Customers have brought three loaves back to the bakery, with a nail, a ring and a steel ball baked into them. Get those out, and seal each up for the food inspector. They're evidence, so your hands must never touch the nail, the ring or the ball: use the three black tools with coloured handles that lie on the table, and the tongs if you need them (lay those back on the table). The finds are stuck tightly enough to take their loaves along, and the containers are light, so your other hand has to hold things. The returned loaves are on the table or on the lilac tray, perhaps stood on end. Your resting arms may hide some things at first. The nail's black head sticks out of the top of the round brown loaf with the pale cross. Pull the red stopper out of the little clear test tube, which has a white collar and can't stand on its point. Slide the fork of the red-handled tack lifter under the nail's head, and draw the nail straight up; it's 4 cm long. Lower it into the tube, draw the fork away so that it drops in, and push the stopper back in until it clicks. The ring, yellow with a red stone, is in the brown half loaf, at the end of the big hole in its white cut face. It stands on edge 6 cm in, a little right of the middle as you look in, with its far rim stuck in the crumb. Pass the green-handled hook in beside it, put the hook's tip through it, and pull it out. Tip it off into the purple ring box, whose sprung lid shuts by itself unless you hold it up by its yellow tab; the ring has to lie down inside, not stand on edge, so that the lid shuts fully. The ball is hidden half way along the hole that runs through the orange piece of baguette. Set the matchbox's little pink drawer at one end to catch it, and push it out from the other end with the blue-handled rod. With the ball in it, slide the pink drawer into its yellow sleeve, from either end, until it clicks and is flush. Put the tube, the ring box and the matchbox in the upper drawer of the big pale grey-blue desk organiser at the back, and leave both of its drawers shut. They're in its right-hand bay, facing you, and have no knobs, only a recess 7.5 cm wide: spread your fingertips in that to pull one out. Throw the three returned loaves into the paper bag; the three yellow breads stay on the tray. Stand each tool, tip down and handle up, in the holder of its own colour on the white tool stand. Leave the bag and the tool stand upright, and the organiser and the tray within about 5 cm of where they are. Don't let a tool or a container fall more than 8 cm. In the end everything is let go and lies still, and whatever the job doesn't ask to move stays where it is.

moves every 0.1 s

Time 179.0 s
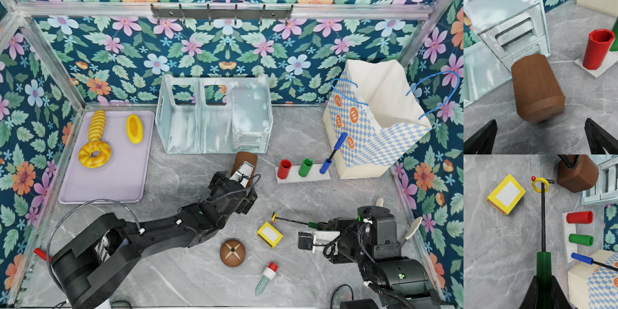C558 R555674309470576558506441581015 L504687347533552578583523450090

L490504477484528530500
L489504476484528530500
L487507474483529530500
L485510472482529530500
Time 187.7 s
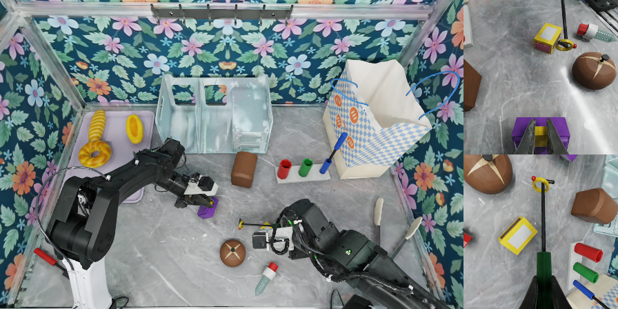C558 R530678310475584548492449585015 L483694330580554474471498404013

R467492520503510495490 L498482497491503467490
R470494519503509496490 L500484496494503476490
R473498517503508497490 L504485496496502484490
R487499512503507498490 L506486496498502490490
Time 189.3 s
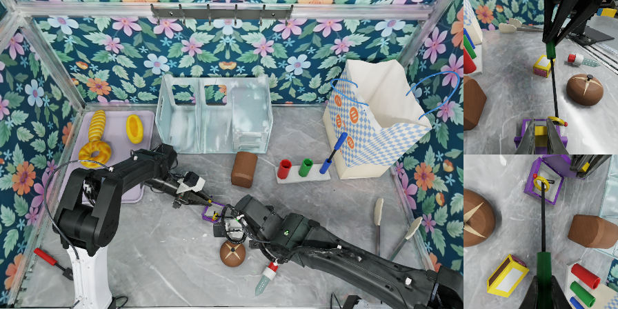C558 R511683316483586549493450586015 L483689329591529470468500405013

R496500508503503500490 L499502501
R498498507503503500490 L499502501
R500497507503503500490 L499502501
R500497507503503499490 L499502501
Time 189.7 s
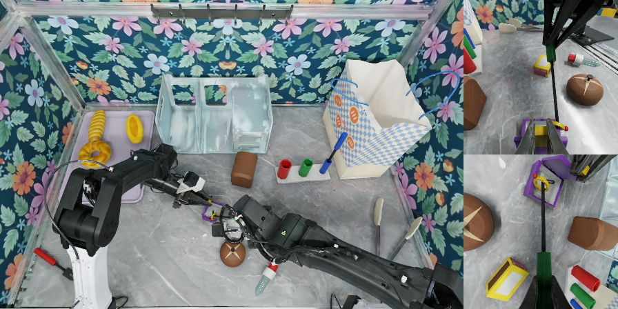C558 R511684316482585549493449586015 L483689329591529470468500405013

R501497506503503499490 L499502501
R501497506503503499490 L499502500
R501498505502503499490
R501499503
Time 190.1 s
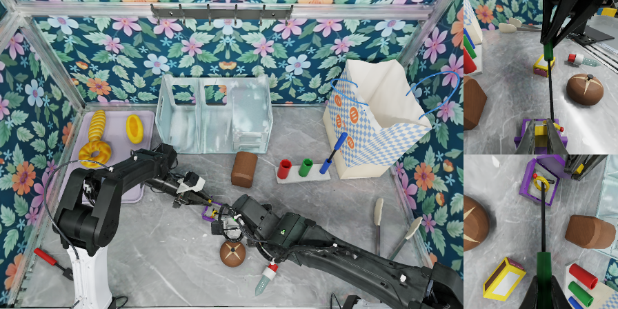C558 R511683317484584551495448585015 L483689329591530470468500405013

R501500502
hold
hold
hold
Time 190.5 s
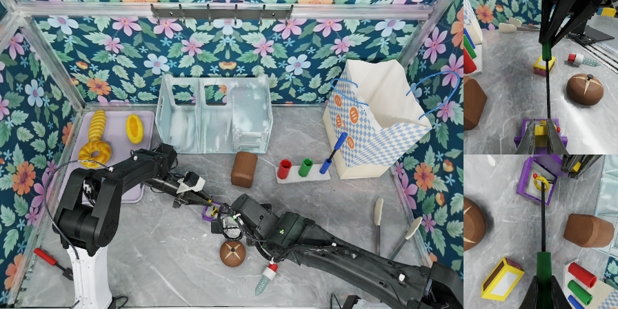C558 R511683318484584552496447585015 L483689329591530470468500405013

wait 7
R499504499497501501490
R499508499494502502490
R499511499492504503490
R498512498490504503490
R499510499490505504490
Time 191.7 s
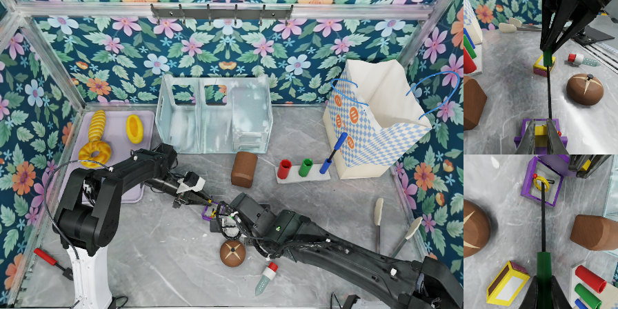C558 R510686318485587547499452588015 L483689329591530470468500405013

R499510498490505504490
R500510497490505504490
R500510497489505503490
R501508497490504503490
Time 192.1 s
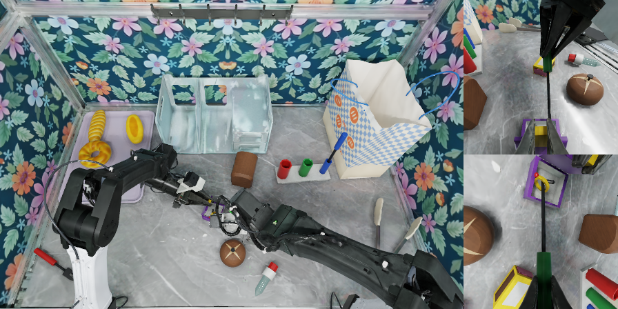C558 R509688318484590541504459591015 L483689329591530470468500405013

R501506497492503502490
R502504497490504503490
R502503497488506503490
R502502498484508505490
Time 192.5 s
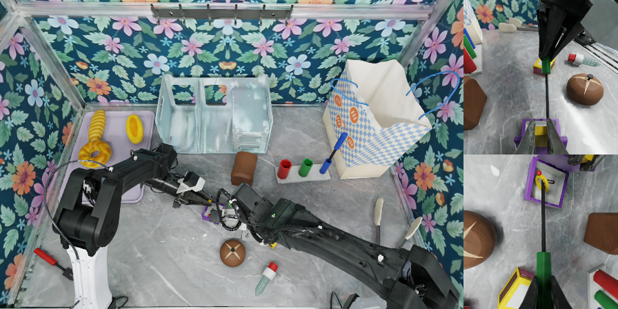C558 R509689318483592537509464593015 L483689329591530470468500405013

R503503497481509505490
R504504494479510506490
R504505492478510506490
R504505490477510506490
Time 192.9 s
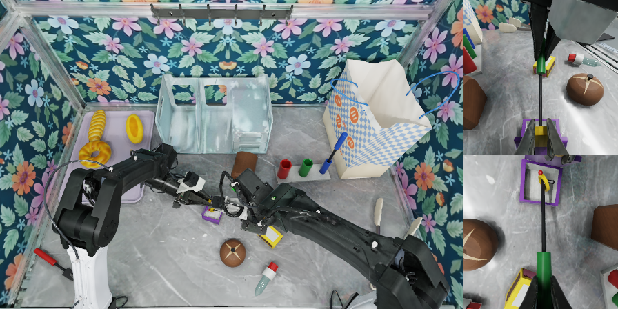C558 R510689321482595524522481596015 L483689329591530470468500405013

R503504490476510506490
R502503490476510506490
R502503488476510507490
R503503487475510507490
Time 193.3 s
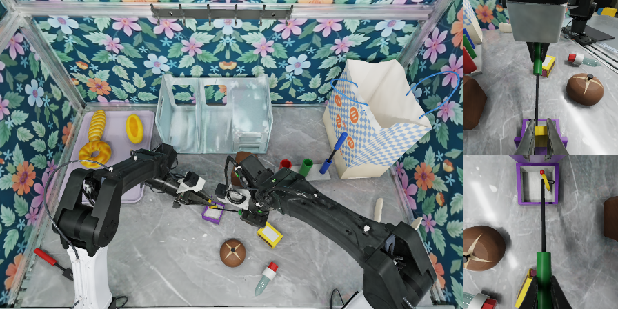C558 R510689322478597509533499594015 L483689329591530470468500405013

R503503487475510507490
R502502487475510507490
R502501487475510507490
R503501488475511507490
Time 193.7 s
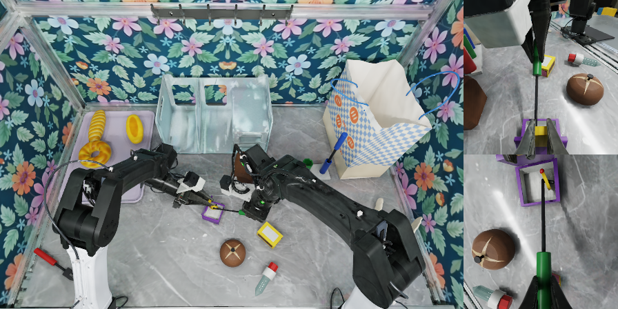C558 R510690322472596493543519589015 L483689329591530470468500405013

R503500488475511507490
R503500489475511507490
R502499489475511507490
R502499490475511508490
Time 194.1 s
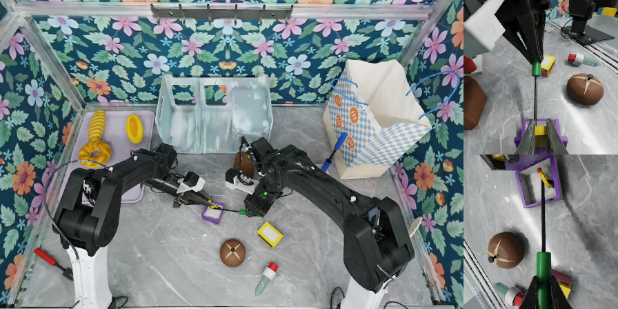C558 R510690322465591479550537578015 L483689329591530470468500405013

R502498490475512508490
R502497491476512508490
R502496492477511507490
R502495491482508505490
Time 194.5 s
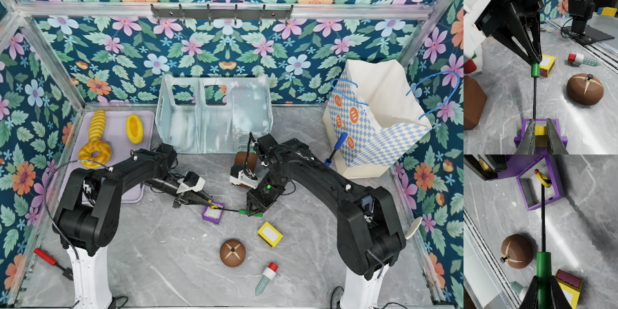C558 R510691323457584468554553565015 L483689329591530470468500405013

R503495491485506504490
R504490489489504503490
R505485489491503503490
R506480488492502503490
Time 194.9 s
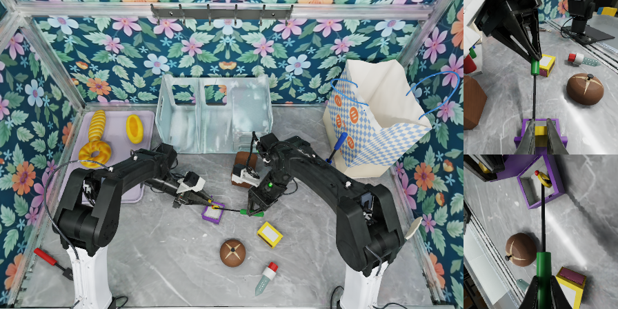C558 R511690322456583465556556561015 L483689329591530470468500405013

R507476487492502503490
R506478487493502503490
R504481488494501503490
R503483488495501504490
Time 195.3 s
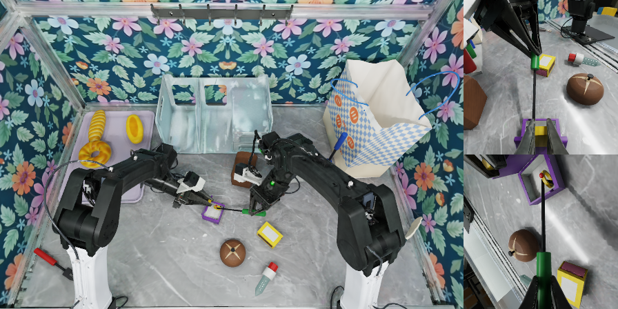C558 R512688322456582464557557559015 L483689329591530470468500405012

R502484489496501504490
R502484489496501504490
R502485489495501504490
R502487489496500503490
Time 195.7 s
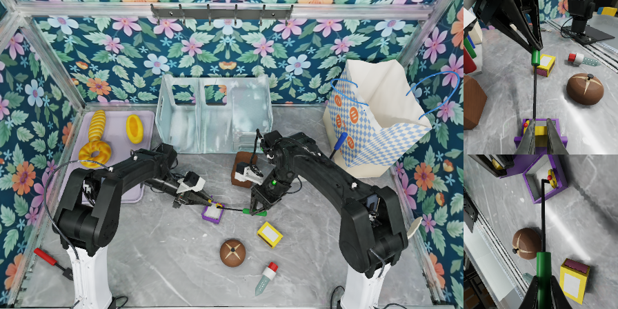C558 R513685321454581463557558558015 L483689329591530470468500405012

R501492491496500502490
R500497494497499502490
R500500497
hold
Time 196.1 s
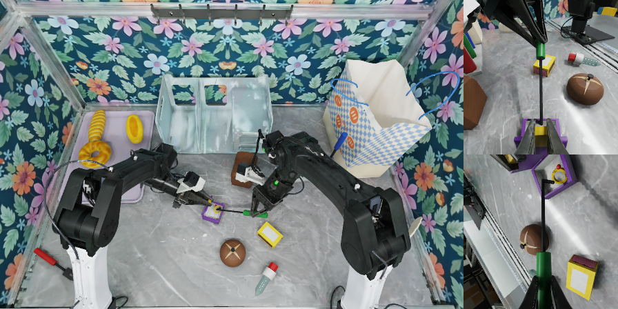C558 R513683319453579461556561556015 L483689329590530470468500405012

R500502500
R500503501
R500503501
R500503501
R500502501
R500502500
R500502501
R500502501
R500502501
R500502501
R500502500
R500502500
R500502501
R500502500
R517493496505498498490
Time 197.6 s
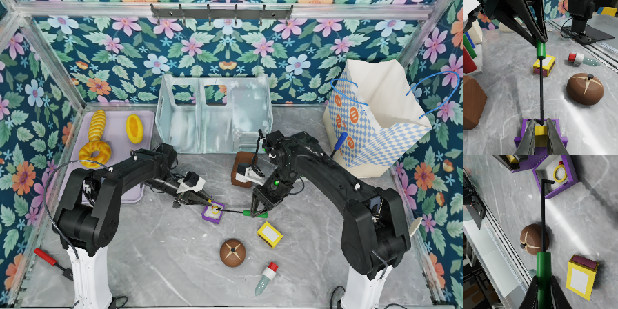C558 R513683319452579461555561557015 L483689329590530470468500405012

R533485491510495496490
R548476486514492494490
R555467482518490493490
R556466482519487492490 L505504498503500509490
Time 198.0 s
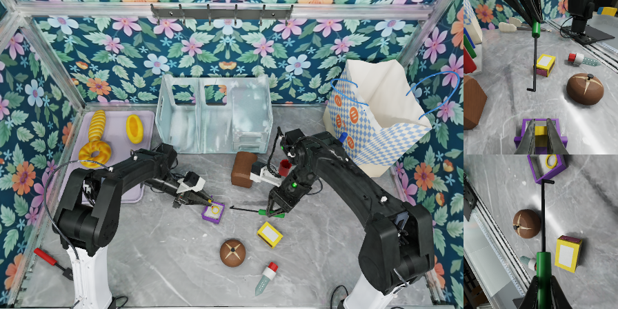C558 R525677317456584470554552566015 L483689329590531470468500405012

R556471481517486490490 L509507496506500519490
R552478491515482487490 L513509495509500526490
R548483499515478483490 L514511496510499530490
R541486516516472479490 L512513498509497531490
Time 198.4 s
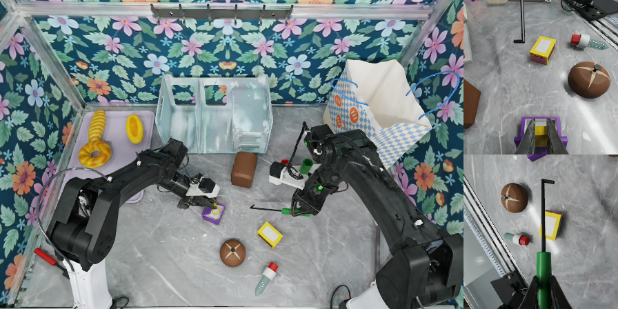C558 R539669317468592479547535581015 L487691328579556473466502406012

R537487529518468475490 L511514499508497531490
R536490539518466472490 L509515499508497531490
R536495542517465469490 L508516499509497531490
R534493543516464467490 L506516499510497530490
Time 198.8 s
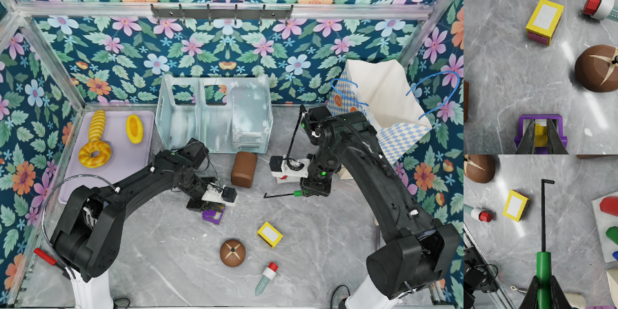C558 R547666330494600492523509597015 L491696327556580480466500406012

R532488545517463466490 L505517500510497530490
R530481546516464465490 L504517500509497530490
R529477547515465463490 L503518502509496530490
R526471550514467461490 L501518502509496530490
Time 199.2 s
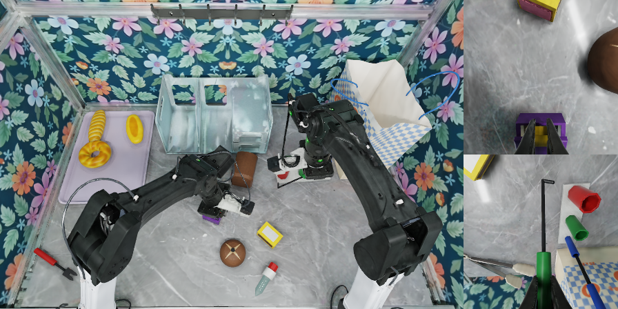C558 R552662343521597510489492599015 L493701326527596491466501406012

R525467551512469459490 L500518501509496530490
R523465550510472458490 L498512501505496521490
R523464547509474458490 L497506501502496512490
R522472537507480462490 L498502500499497504490
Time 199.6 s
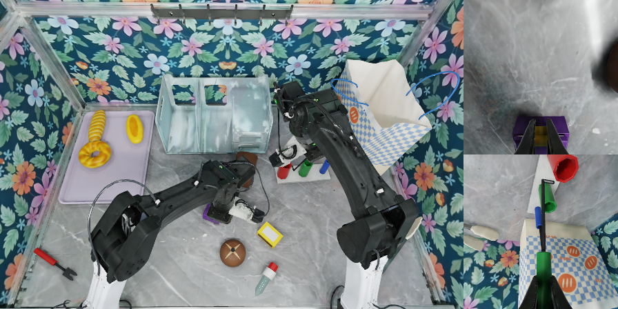C558 R556655358545584529458491590015 L493705326506600500466502406012

R519478530506484467490 L500500499497497501490
R514490522506490476490 L502499498497498499490
R510500516505494482490 L504499497496498498490
R507502511504497487490 L504498497497499498490
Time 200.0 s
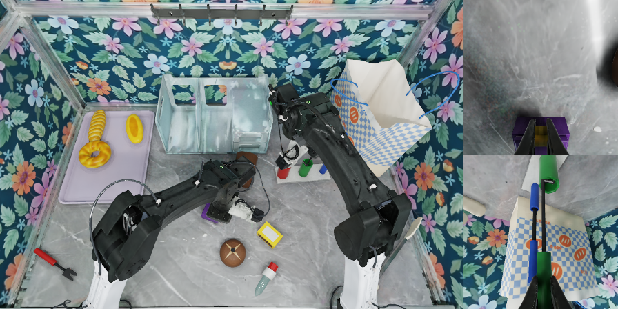C558 R559656363556575535448500585015 L493705327504600500467502406012

R504493508506498491490 L503499498497499498490
R503487507507499493490 L503499498497499498490
R504488505506499493490 L502500498
R504488503505500493490 L502500498
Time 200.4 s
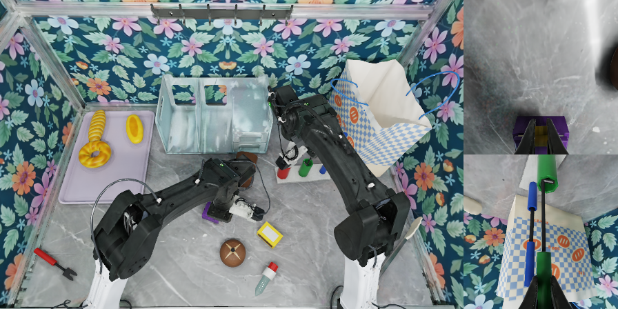C558 R559657364557574536446500584015 L493705326505600498468500405012

R504488502505500493490 L501500498
R504488502505500494490
R504490501504500496490
R504492500503501498490
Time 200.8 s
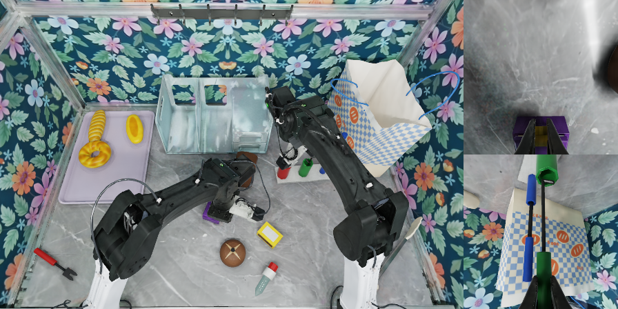C558 R559656365560570538446501584015 L494705326506600498468499405012

R503493499
R502493499
R501494499
R501496499
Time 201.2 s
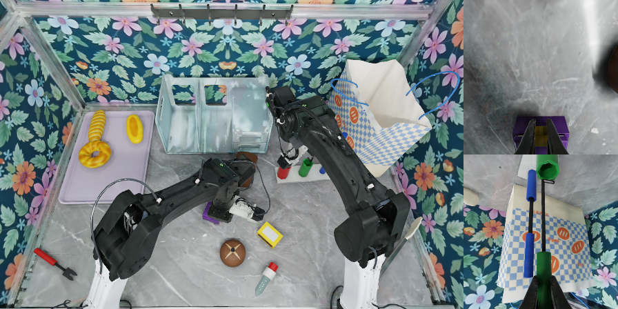C558 R560655365561569539446500584015 L494705326506600498468499405012

R500498499
hold
hold
hold
R499502501 L500500500501501500524
